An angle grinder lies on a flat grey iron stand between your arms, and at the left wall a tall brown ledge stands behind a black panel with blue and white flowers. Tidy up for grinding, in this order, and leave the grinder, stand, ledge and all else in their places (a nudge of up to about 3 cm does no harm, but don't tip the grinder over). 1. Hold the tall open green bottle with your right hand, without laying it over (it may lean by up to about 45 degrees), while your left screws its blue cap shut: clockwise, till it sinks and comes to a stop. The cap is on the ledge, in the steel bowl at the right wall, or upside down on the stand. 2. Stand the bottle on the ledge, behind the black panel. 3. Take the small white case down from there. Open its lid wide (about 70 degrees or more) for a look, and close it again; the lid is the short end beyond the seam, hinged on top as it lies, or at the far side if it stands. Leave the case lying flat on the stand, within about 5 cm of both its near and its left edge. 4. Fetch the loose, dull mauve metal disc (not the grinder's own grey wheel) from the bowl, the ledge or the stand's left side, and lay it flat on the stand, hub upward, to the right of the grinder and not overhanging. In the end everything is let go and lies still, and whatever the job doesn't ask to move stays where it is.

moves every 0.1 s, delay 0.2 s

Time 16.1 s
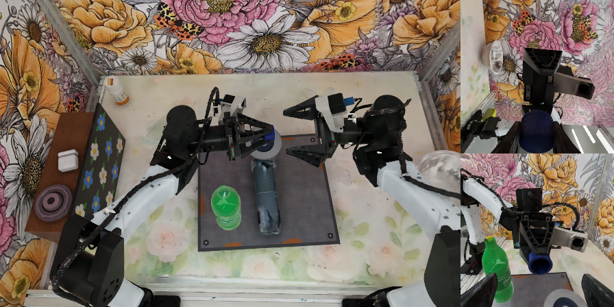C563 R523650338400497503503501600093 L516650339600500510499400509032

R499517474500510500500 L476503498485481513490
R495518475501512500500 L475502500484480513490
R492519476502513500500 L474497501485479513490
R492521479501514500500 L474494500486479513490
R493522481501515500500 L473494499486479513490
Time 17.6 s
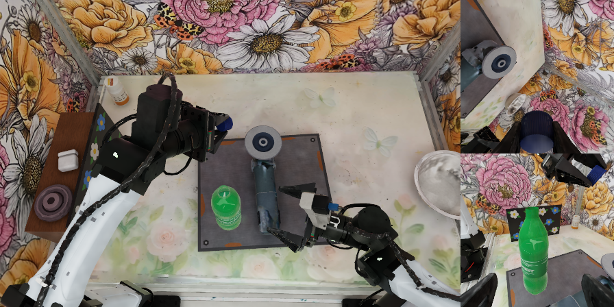C563 R515670301406499534534501594093 L491644343559557556513424564032

R502510499501514501500 L481509493487487508490
R500511494501512501500 L483504495489488507490
R501505497502511502500 L486503494491490506490
R502503503502510503500 L486504493491491506490
R501502505502509503500 L488504493491492505490
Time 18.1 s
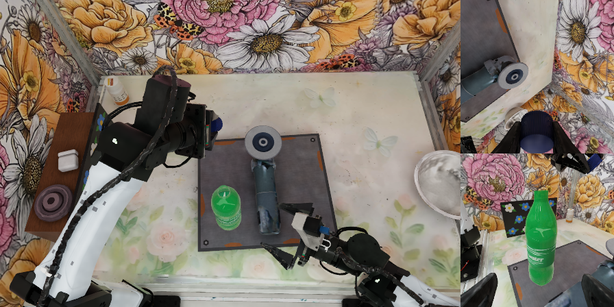C563 R513677295410502544544501590093 L485646343543571556509435575032

R499502506502507503500 L488503495492492505490
R497502504502506503500 L489504494492493505490
R497502503502505504500 L489503493492493505490
R497501502503505504500 L489503493492493505490
R499498503503504505500 L491504493494495504490
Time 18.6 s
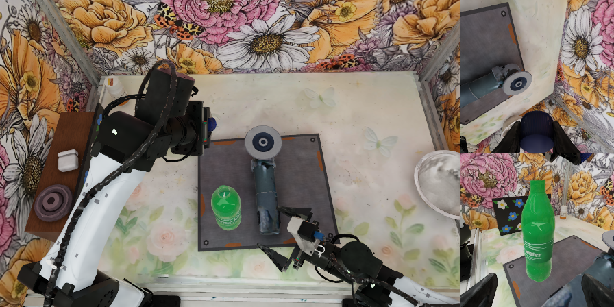C563 R512680295414504550550500586093 L482646343534577554505441581032

R500494503503503505500 L493505493495497503490
R501492503503503505500 L495505493496498502490
R501493502502502505500 L497503495497499501490
R501494501502501504500 L498502496
R501495501502501504500 L498501496
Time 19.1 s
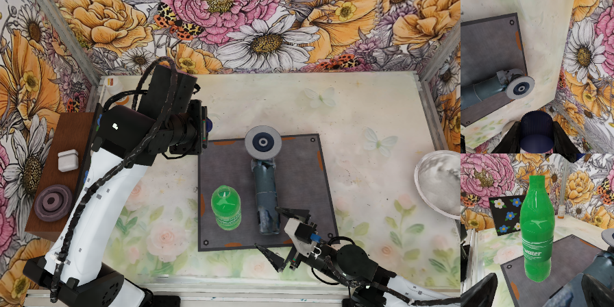C563 R511681295415503553553500585093 L480647342529580552503445583032

R501496501501501503500 L499501496
R500496501 L499500497
R500496500
R500498500
R500500499
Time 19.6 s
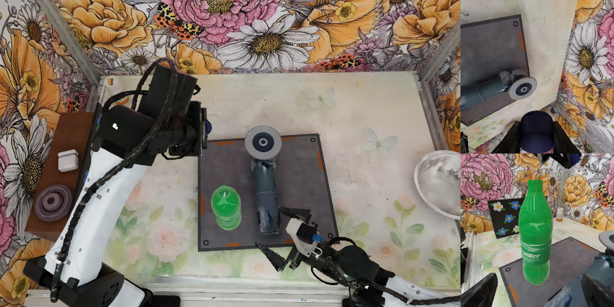C563 R511680295416500554554500584093 L479647341528581551503446584032

hold
hold
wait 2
R488503507
R475505513
R464503518
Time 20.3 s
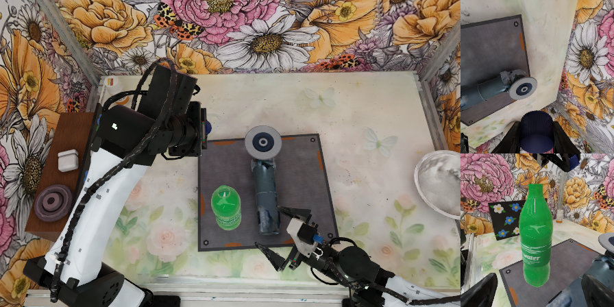C563 R511680295416499554554500584093 L479647341528582551503446584032

R459492521502499504500
R459478521505499509500
R459475522506499510500
R464480519505499508500
R468483516504499507500
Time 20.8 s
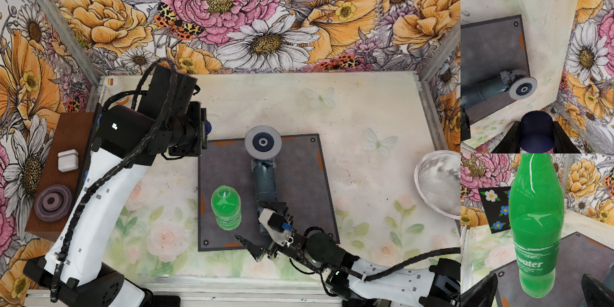C563 R499688302416507553553500585093 L479647341528582551503446584032

R476485512503499506500
R480487510503499505500
R486488506502499504500
R489488505502499504500
R492488503502499503500
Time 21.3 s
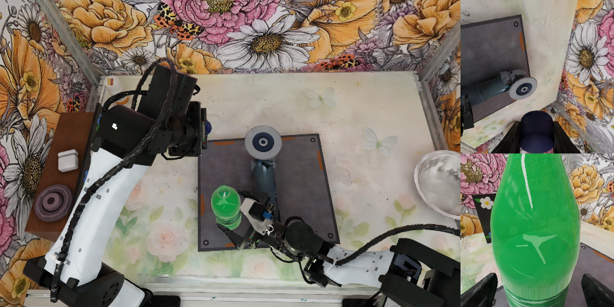C563 R489688308415503553553500585093 L479647341528582551503446584032

R493489502502499503500
R494490502502499503500
R494490502501499503500
R494490502501499503460
R495491502501499502460
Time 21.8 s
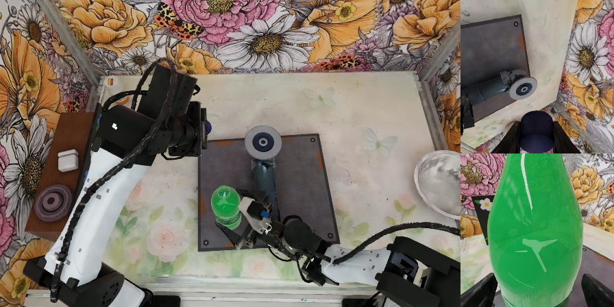C563 R489687309415502553553500585093 L479647341528582551503446584032

R496495501501499501460
R498496501501500501460
R499496501501500501460
R499496501501500501460
R500481501501501500490
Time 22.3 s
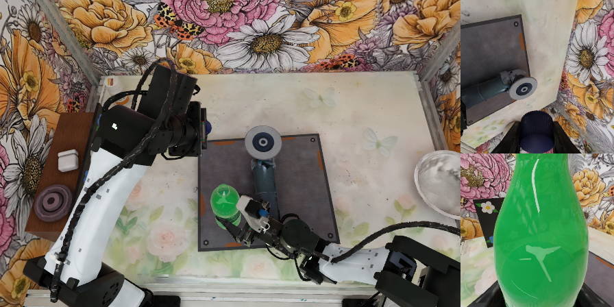C563 R487686309415501553553500585064 L479647341528582551503446584032

R500466501
R501454500503502500490
R503441499505502502490
R503429500507502504490
R503425501508502506490
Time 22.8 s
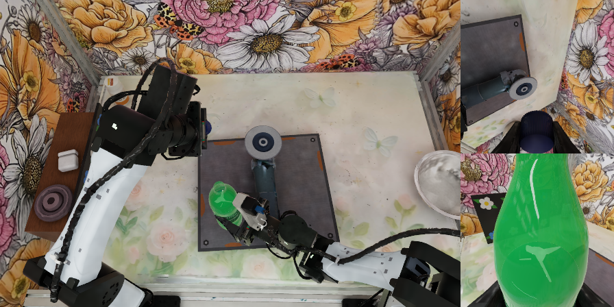C563 R487684309415508552553499585064 L479647341528582551503446584032

R517430502511504504490
R530440503512505502490
R533451503512506501490
R539458506513507501490
R543465507514507500490
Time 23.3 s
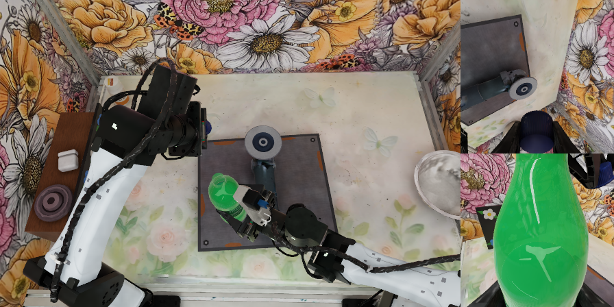C563 R490668309416509554553493584064 L479647341528582551503446584032

R547470507514507499490
R549476508515506498490
R547481509515505497490
R542486509515504497490
R539491510515503496490
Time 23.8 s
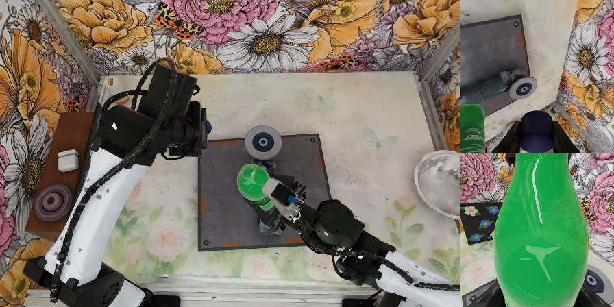C563 R507662313423509563561481577064 L479647341528582551503446584032

R537493512515502496490
R536493513516502497490
R532493514517502497490 L514497494500504500490
R528493514518501497490 L527494487500508500490
R525490515520500498490 L538492482500511500490
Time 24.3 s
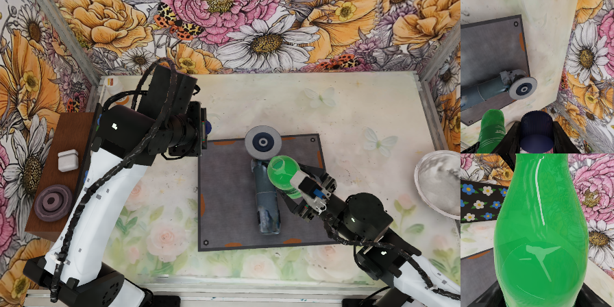C563 R524667321430513570564468570064 L479647341528581551503446584032

R521490519522500499490 L539497480498511501490
R516493522523500498490 L538505482496510503490
R513495522523500498490 L537508482495509504490
R512492521524500498490 L537507482496509504490
R511486520525501498490 L536505482497509504490
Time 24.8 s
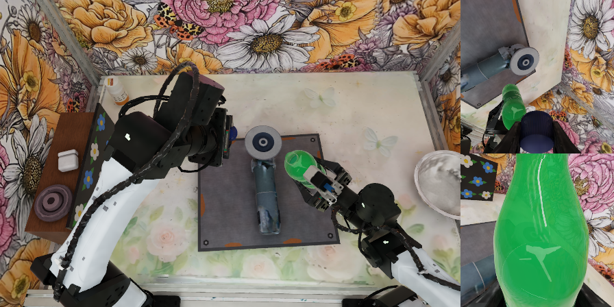C563 R536680331436517575564456564064 L497640332540578548516442580032

R510482520526501498490 L535505482497509504490
R506475513524500500490 L536508484498510504490
R504470507522499502490 L535512487498509504490
R502470500518498503490 L532515490498508504490
R501471498516498503490 L525521498497506505490
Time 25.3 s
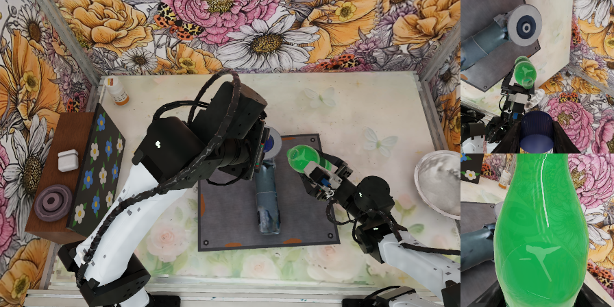C563 R540686339439514578562447558064 L512637324548577542527441576032

R500473497514498503490 L517525504497503505490
R501475497513499503490 L512526508497502505490
R501477497512499503490 L512525508498502505490
R501477497511499503490 L512523508498502504490
R501478497511499503490 L512523508498502504490
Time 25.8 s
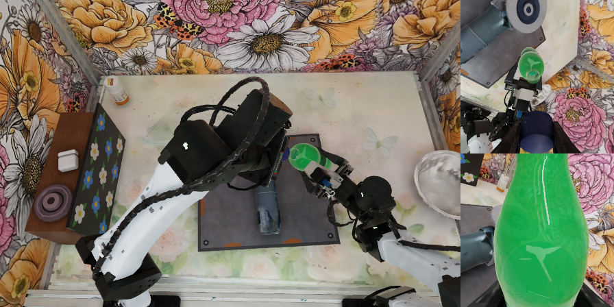C563 R540684339438510578562444556064 L519641322549578538532443575032

R501479498510500503490 L512524508497502504490
R501481499508500502490 L512524507497502505490
R500485499506500502490 L512524507497502505490
R500489499504500501490 L510522506497502504490
R500492500 L508517504498502503490
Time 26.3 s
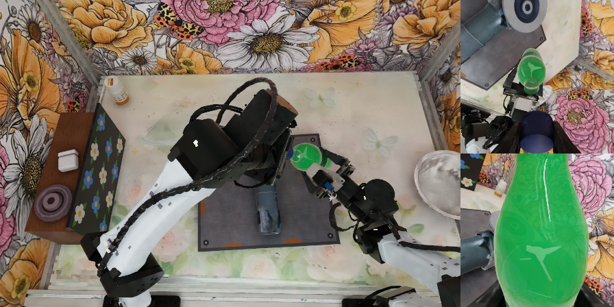C563 R540681339438504578562441552064 L521644324548579538533444576032

R500496500 L506515503498502503490
L505515502498502503490
L505515502498502504490
L504514502498502504490
L503512502498501503490
